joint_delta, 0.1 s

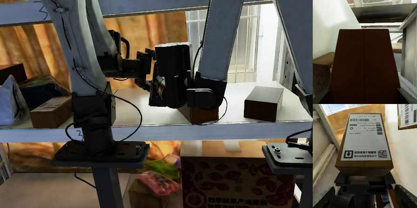R joints 83 111 32 78 65 102, 197 113 146, 95 31 -1, -7 17 -98, 92. L joints 6 78 17 36 62 -66, 287 112 139, 52 -83 -20, 9 -18 98, 78. Camera -416 8 296, 92 18 -35, 17 -98 -8

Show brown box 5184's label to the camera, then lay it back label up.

R499502504498498496500 L500499502503496498496
